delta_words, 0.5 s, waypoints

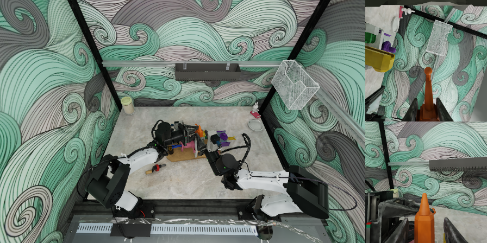R 90 575 412, -37 -20 91, 92 4 38, 46. L 73 600 455, 92 4 39, -9 -95 30, 26. Camera 861, 0 76 65, 100 0 0

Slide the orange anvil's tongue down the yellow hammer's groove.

R left 4 up 6 away 4 tipaway 1 L right 0 tipaway 0 close 26
